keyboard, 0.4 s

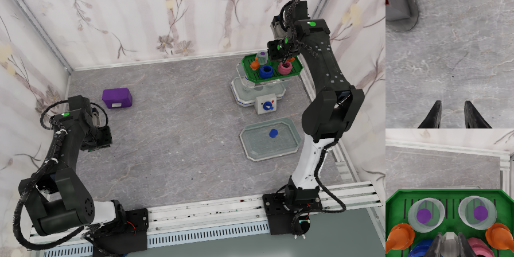R 294 642 646, -5 86 50, 98 -5 19, 20. L -345 766 340, -4 99 16, 97 0 26, 28. Camera 872, -2 89 47, 100 2 0

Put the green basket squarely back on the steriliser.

R> a1 f5 s2 x12
